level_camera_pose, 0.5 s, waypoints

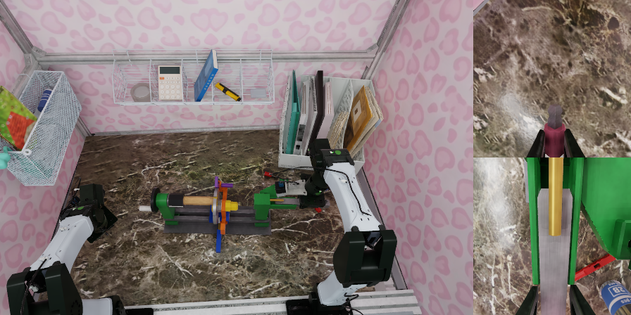R 210 818 396, -19 98 0, 3 1 100, 31. L -462 908 343, -33 92 22, 62 4 78, 18. Camera 979, 0 82 57, 100 0 0
R553704349481598500503501600031 L384727336467592522562504578018

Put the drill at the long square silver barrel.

R554695352477597504511498599032 L399707342462587532582515555000
